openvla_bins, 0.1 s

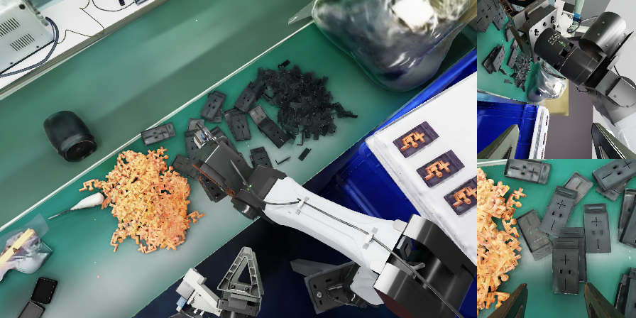R -52 28 715, -35 -12 93, 81 -53 24, 59. L 18 175 551, 18 -92 34, -13 -36 -92, 74. Camera 779, 0 -28 -96

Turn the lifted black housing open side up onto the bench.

129 128 128 128 127 128 163 128 128 128 128 128 128 204
